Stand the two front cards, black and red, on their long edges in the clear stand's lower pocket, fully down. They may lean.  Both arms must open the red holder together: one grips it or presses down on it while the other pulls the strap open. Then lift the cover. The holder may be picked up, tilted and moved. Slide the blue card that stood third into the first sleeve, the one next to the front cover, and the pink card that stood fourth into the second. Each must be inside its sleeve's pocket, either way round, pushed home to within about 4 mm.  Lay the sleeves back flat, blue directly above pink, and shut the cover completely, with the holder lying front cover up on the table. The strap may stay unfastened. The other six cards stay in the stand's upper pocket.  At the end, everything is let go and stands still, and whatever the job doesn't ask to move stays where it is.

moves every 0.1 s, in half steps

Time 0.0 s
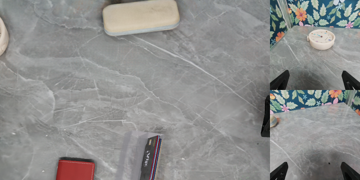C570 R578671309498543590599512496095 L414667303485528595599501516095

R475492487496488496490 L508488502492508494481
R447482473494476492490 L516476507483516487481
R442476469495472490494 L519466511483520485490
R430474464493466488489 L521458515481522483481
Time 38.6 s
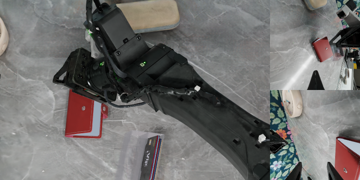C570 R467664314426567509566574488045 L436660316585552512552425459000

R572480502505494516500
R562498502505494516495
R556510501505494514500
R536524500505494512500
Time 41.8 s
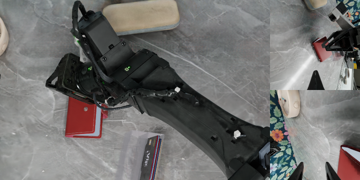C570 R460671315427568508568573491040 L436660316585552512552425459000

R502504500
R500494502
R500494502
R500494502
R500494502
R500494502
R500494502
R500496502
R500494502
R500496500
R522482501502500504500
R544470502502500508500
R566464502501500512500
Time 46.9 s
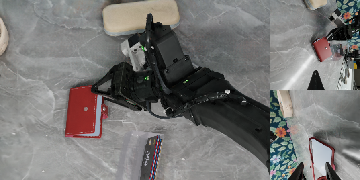C570 R481677314419558508558581492040 L436660316585552512552425459000

R449504511
R451506511
R461500510
R469492510500504496500
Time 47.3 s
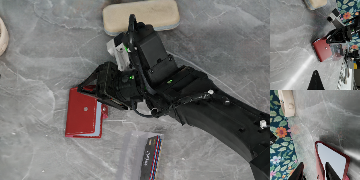C570 R474677314419558508557582492040 L436660316585552512552425459000

R475488509500504494500
R478488507500504492500
R476492503499502490500
R474494501497502490500
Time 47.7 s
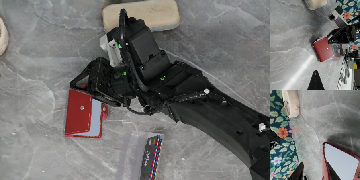C570 R471673315419558509558581493040 L436660316585552512552425459000

R472494500497502490500
R474496499497504488500
R474500499497504488506
R472502498497504488506
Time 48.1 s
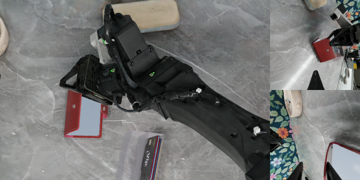C570 R467670315421561508560580493044 L436660316585552512552425459000

R472506498497504488506
R476508501497504488500
R480508501497504488500
R482508501497504490500
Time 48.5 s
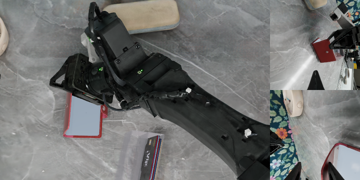C570 R463669315423563508563578492048 L436660316585552512552425459000

R484508501497502490500
R482506501499502490500
R484508501499502490500
R490508499498502492500
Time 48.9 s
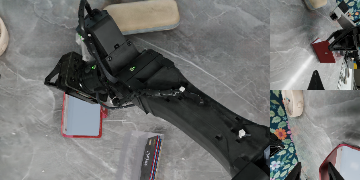C570 R461669315424565508564576492048 L436660316585552512552425459000

R494510500498502494500
R498510500498502494500
R496510502
R496510502
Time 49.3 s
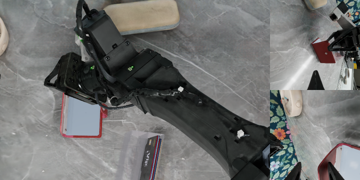C570 R460669315425566507566575491048 L436660316585552512552425459000

R496508502
R498504500
hold
hold
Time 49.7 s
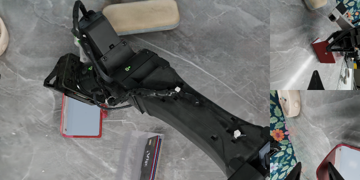C570 R460670315426567508567574491048 L436660316585552512552425459000

hold
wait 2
R488502499
R476504501500500498500
R466506498
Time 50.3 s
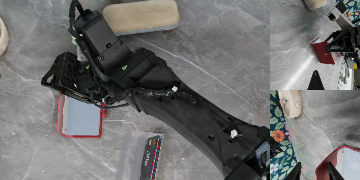C570 R459670315426567508567574491048 L436660316585552512552425459000

R462508494500500494500
R468512492498500494500
R472516494498502492500
R476522497496502494500
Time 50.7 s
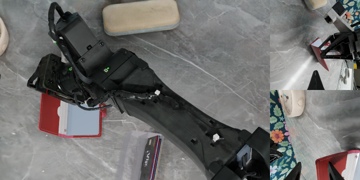C570 R452671315427568508568573492048 L436660316585552512552425459000

R480528497496502494500
R482532497498502494500
R484532497
R490522497
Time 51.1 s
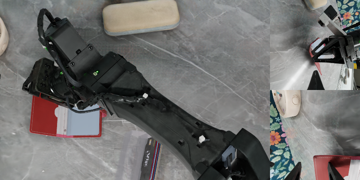C570 R448676314429570508570571491048 L436660316585552512552425459000

R492518498
R496516500
R494518502502500502500
R492520502
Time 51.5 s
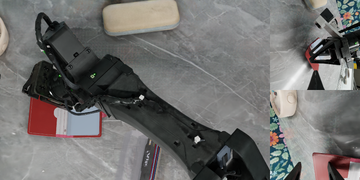C570 R448678314430571508570570491048 L436660316585552512552425459000

R490522501
R492526502504500504500
R494526500
R496522500
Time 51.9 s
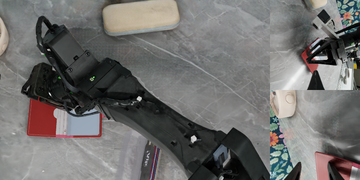C570 R447680314429570509569572492048 L436660316585552512552425459000

R498514500
R498510500
R498512498
R500514498
